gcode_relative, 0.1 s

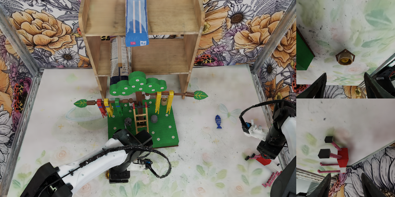R 265 -464 91, -11 -18 -98, 72 -69 5, 56. L 204 125 78, -3 29 -96, -100 -9 0, 68. Camera -8 14 926, 53 -2 -85, -2 -100 1

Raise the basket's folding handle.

T1 G91 G1 X0.0 Y0.0 Z0.0 A0.0 B0.0 C0.0 S55.3
T2 G91 G1 X0.0 Y0.0 Z0.0 A0.0 B0.0 C0.0 S69.3
